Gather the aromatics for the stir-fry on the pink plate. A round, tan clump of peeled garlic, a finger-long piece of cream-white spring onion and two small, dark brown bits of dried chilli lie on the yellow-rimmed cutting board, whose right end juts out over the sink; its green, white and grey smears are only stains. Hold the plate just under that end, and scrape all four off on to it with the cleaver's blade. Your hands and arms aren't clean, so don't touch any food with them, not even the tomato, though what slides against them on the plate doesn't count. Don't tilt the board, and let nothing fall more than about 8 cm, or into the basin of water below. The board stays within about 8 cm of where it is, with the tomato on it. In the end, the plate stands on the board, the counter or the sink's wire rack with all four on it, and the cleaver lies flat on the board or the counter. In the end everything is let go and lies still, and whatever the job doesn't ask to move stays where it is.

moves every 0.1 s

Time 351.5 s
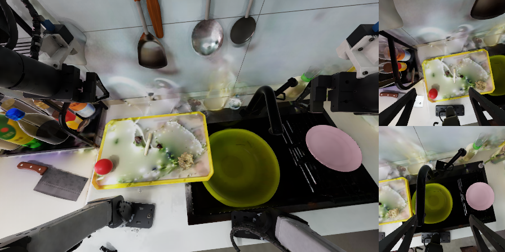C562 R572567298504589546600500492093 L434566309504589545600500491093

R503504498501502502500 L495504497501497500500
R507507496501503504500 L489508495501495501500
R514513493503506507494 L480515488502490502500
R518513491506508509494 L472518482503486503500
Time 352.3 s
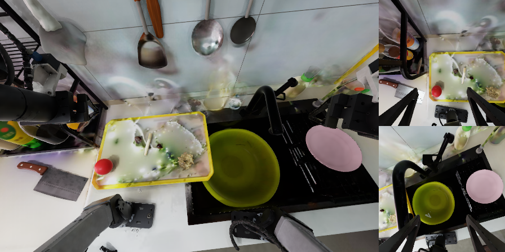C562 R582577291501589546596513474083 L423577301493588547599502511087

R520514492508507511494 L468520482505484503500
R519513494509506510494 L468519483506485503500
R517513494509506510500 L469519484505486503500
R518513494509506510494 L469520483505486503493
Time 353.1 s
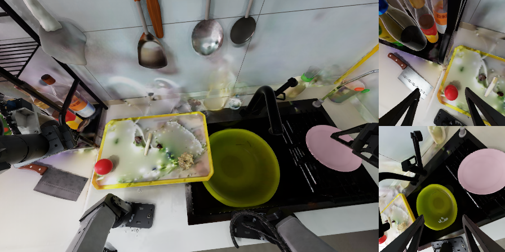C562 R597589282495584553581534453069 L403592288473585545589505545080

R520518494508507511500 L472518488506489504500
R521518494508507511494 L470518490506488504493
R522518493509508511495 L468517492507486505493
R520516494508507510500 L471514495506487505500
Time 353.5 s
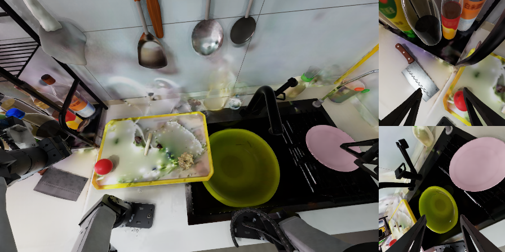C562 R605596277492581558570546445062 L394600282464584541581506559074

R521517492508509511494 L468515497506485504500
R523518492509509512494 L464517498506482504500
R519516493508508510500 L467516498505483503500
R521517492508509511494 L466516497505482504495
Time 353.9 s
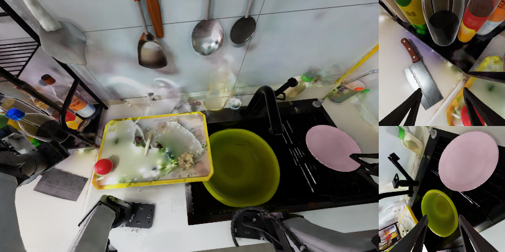C562 R614604271490577562555557438055 L384608281456582538570504571073

R522517492508510511494 L463514497506481506495
R520514494508509510500 L467512496505483506500
R525514492508511510494 L466513495505482505500
R528511492508512510494 L463512495505480506500
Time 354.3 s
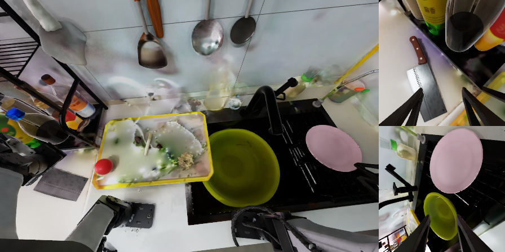C562 R620610267489574566543563436048 L376613280450580533559504580069

R527508493508511509500 L466511495505482506500
R529509492508512509494 L467513495505482506494
R526509493508511509494 L467511495505482506494
R525509493507511510500 L467510496505483506500
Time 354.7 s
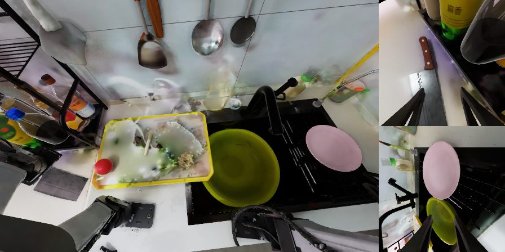C562 R629617262491570570527570434040 L366619279442577525544503590064

R517505497506508507500 L476506496504487505500
R514502499506507507500 L479503496504488505500
R512501499506506506500 L482502496504489505500
R513503498506506507500 L483505496503490503500
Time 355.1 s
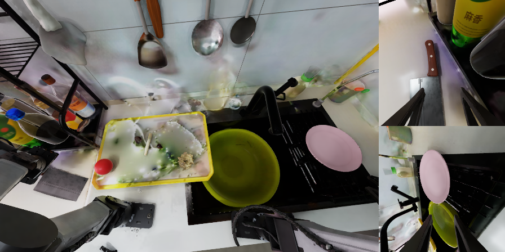C562 R633620261492569572519572433040 L361621279438575522535502594064

R510504498505506507500 L485505496502491502500
R509502499505505506500 L486504496502492502500
R508500500505504505500 L487501497502492503500
R508500500505504505494 L486499497502493504500
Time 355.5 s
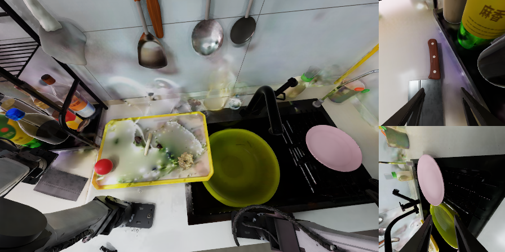C562 R636623259492567574512574434039 L358624278436575518529501596064

R507501500505504505494 L486498498502493504500
R506501500505504505500 L486498499502494503500
R504499501504503504500 L488497499502495503500
R504497502504502503500 L490495499502496503500
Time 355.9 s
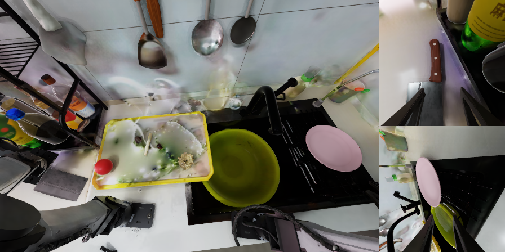C562 R637624258492567574508575434035 L356625278435574517526500597064

R503496503504502502500 L491493499502497503500
R502496503504502502500 L492494499501497503500
R501496503504502503500 L493494499501497502500
R501496503504501503500 L493494499501497502500
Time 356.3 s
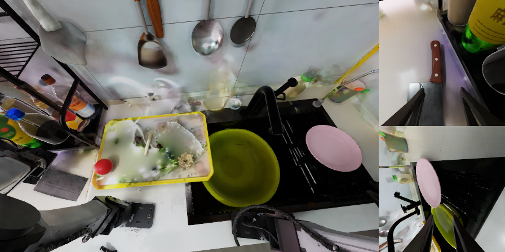C562 R637624258493567574508575434035 L356625278435574517525500597064

R501496503504501502500 L493494500501498502500
R501496503504501502500 L494495499501498502500
R501496503504501502500 L494495499501498502500
R501496503504501502500 L494495499501498502500
R501496503504501503500 L494495499
R500496503504501503500 L494495499
R501496503504501502500 L494495500
R500496503504501503500 L495496500
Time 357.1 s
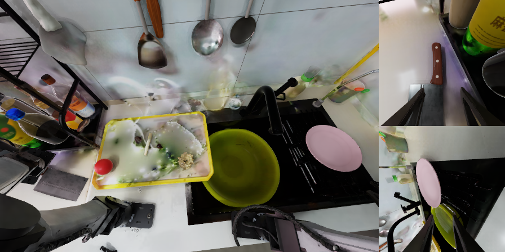C562 R638624258493567574508575434035 L354624278434573517524500597064

R500496503504501503500 L497498500
R500496503504501503500
R500496503504501503500
R500496503504501503500
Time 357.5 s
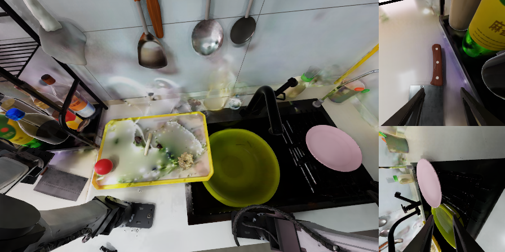C562 R638624258492566575508575435035 L354624278433573517523499597064

R499497503503501502500
R499497502502501502500
R499498501
R499499501
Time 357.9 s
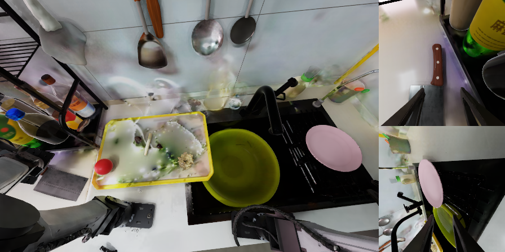C562 R638623258492564576506577436035 L354624278433573516523500597064

R499499500
hold
R498508503 L494506500500500500493
R496517507501500502500 L487512499500500500493
R494530513502500503500 L477519500500501500490
R491540517502499504500 L471521502500503501494
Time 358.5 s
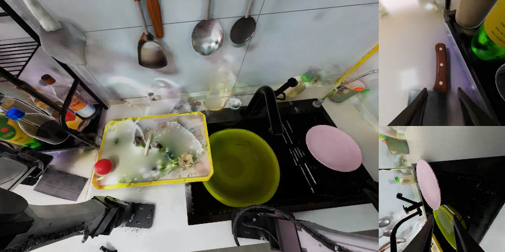C562 R637628260491563577504577437035 L349629276434574513520500598053

R492533516 L476513506501505503500
R496524519 L479507509502506504500
R499517521 L480504511502505504500
R498512526 L482505511502505503500
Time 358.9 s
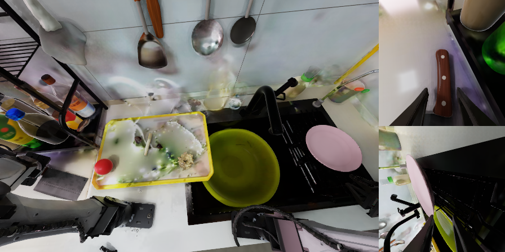C562 R635635264489563577503578437035 L343633277433573514521500598051

R497508528 L486508509501504502500
R498504528 L494506507501504501482
R497503528499500497500 L498503506501504500482
R498503522498500496500 L500500505501504500470
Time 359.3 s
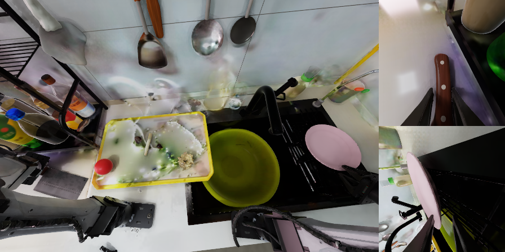C562 R634636274488561579502579439034 L339635278432572515521500598030

R499503516497500496500 L500500504500504500479
R501504506497501497485 L501501504500503500475
R501505501497500497485 L501501504500503500475
R501506498497500496480 L498492505500503502475
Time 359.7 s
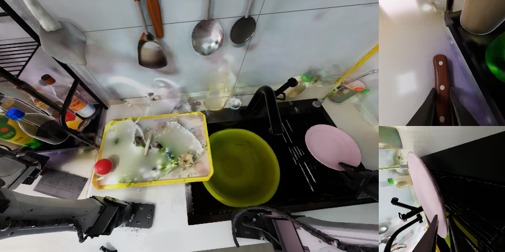C562 R634637277489561579502579439016 L339635278432571516522499598026

R500507496497500497487 L494482505501503504490
R499507496497500497488 L492468506501503505490
R499505497497499498495 L491453506502503507490
R498505498497499498500 L490443506503503509490
